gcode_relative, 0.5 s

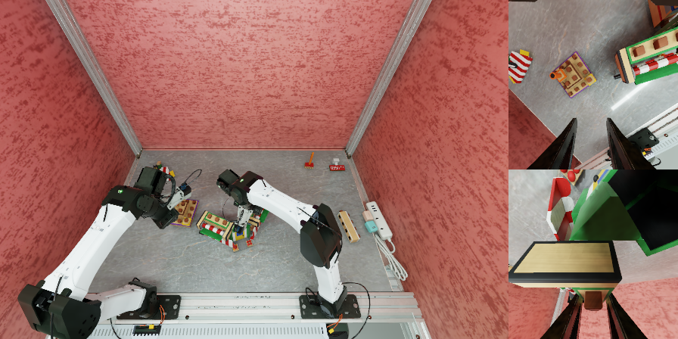R 322 -47 135, 37 -19 -91, 43 90 -1, 31. L 248 239 192, 32 -9 -94, -69 -70 -17, 41. Camera -122 -36 893, 63 -1 -77, -1 -100 1

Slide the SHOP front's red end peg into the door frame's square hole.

T1 G91 G1 X-2.5 Y2.1 Z-7.3 A0.0 B0.0 C0.6 S17.9
T2 G91 G1 X0.0 Y0.0 Z0.0 A0.0 B0.0 C0.0 S39.7
